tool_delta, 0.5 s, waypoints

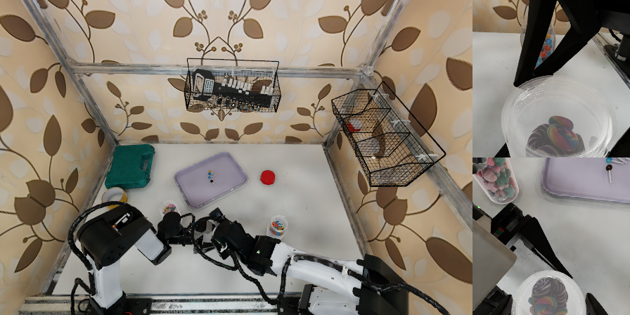R -34 729 270, -44 71 55, 77 -1 63, 54. L -40 779 273, 99 17 2, 2 -1 -100, 55. Camera 850, 2 77 64, 100 -2 0

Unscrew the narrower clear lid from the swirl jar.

R494488495548500453483 L500499499500500500483
